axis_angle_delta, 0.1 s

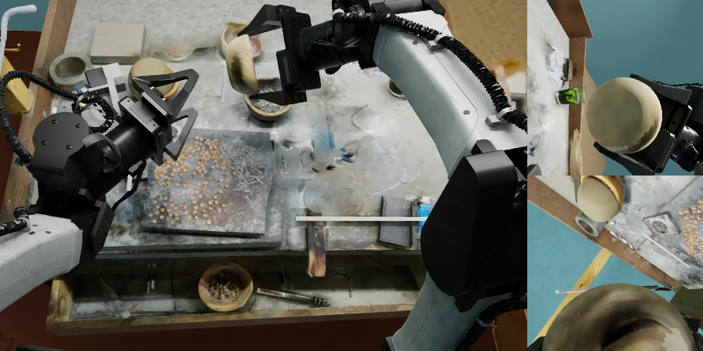R 421 -22 223, 21 79 -58, -80 -19 -56, 85. L 364 67 219, 73 -69 0, -10 -10 99, 93. Camera -3 -1 703, 45 -6 -89, -3 -100 6

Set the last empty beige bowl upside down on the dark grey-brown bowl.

right position: -0.9 1.7 1.5; rotation: 0.73 0.65 0.22 6.9; gripper: 7.4
left position: -0.7 -0.2 1.6; rotation: -0.53 -0.79 -0.30 4.7; gripper: 9.4
